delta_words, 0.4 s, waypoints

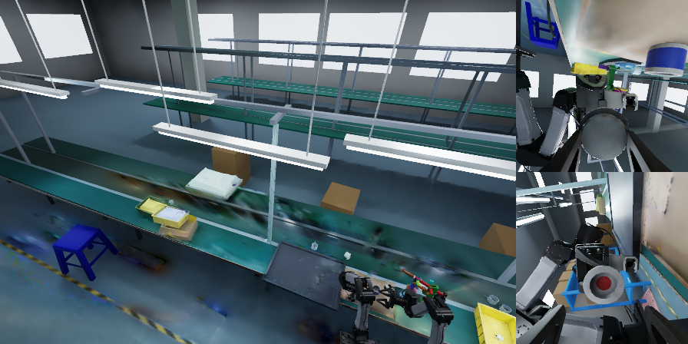R 840 1622 940, -95 5 31, 1 99 -13, 83. L 777 1622 957, 94 32 -13, 10 12 99, 46. Camera 1754, 0 54 84, 100 0 0

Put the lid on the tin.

R left 38 down 1 away 11 ccw 1 tipleft 1 open 1 L right 0 close 46
